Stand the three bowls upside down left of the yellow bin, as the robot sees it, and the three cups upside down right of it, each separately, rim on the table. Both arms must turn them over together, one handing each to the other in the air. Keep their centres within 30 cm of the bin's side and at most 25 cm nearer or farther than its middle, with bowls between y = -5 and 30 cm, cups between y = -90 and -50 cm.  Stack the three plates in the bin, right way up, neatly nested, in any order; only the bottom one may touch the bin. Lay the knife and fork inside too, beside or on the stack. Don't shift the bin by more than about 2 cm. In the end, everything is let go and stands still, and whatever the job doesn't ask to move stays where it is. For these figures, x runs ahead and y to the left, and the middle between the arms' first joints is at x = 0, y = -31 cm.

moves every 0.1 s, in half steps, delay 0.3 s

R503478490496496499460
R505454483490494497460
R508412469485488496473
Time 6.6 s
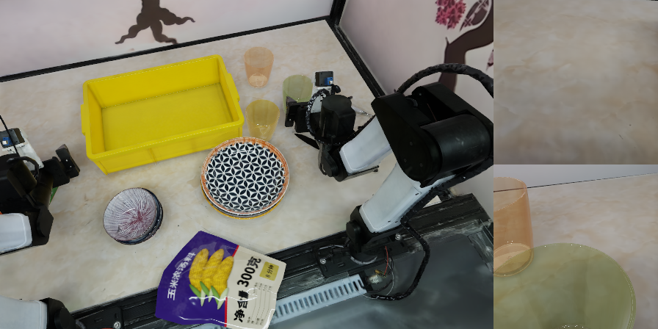C560 R538658393483529594598508515093 L381661351465538586592498538093

R510390461477484492492
R506394448463480490500
R498418431449476489500
R476468417438476494500
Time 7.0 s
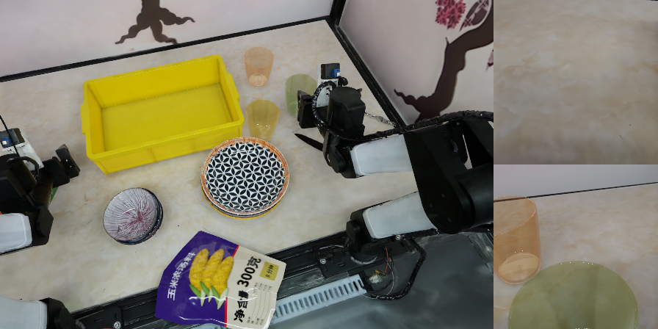C560 R539646391480529594598509518048 L381661351465538586592498538093

R459502411436476500500
R457520414441480503500
R441522416449484511500
R436510421458490518500
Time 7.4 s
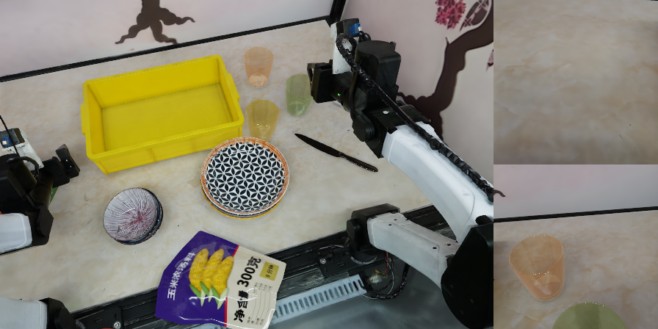C560 R538624385473539588596510526046 L381661351465538586592498538093

R432500428463494521500
R434494435467500522500
R437488442470504521500
R436490444470504521500
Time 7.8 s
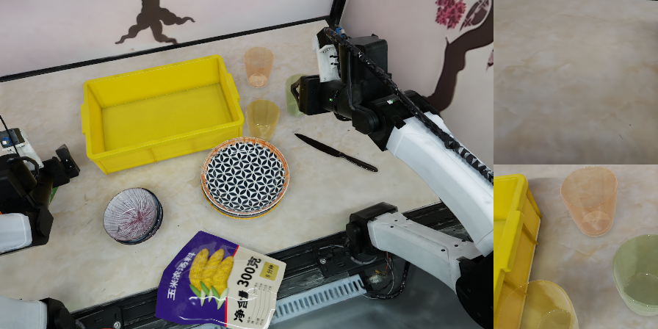C560 R528629373461558571592521533046 L381661351465538586592498538093

R460490465477508515500
R459490466478510513500
R452488462476510512500
R436484452474506514500
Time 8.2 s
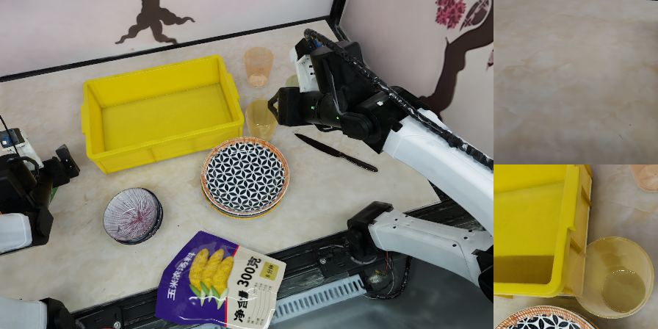C560 R516630363452565559588535532046 L381661351465538586592498538093

R455484465480508511500
R457486466479510511500
R452486462477510508500
R436486454473508509500
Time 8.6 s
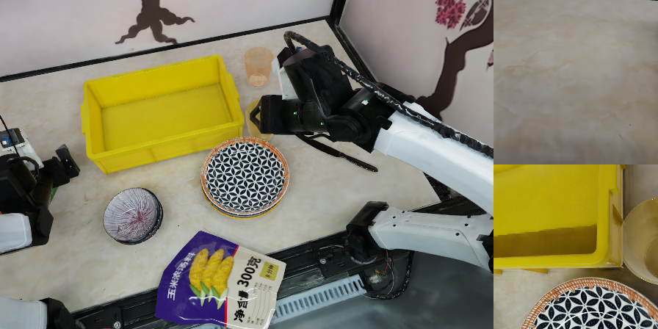C560 R507631355449570549586543528046 L381661351465538586592498538093

R451484466480508507500
R453486467480510507500
R450486462480510505500
R436486452476508504500
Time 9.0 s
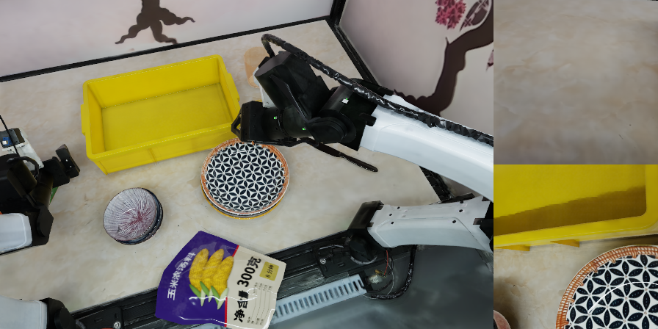C560 R497631348446575540584549522046 L381661351465538586592498538093

R451486464481508503500
R453488467481510501500
R450488462481510501500
R434488452477508500500
